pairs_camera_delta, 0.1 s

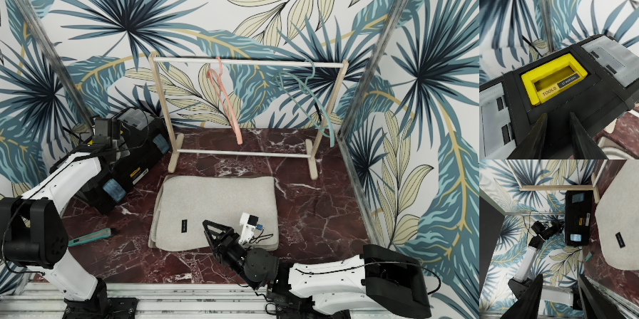R -85 189 710, -73 -55 41, -3 62 78, 48. L -446 -36 912, -41 -11 91, 86 -38 35, 31. Camera 884, 1 -63 -77

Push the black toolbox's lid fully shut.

R: grip=+1 | L: position x=+7 y=+18 z=+5 rotation rx=-0.8 ry=+1.2 rz=-0.7 grip=-1
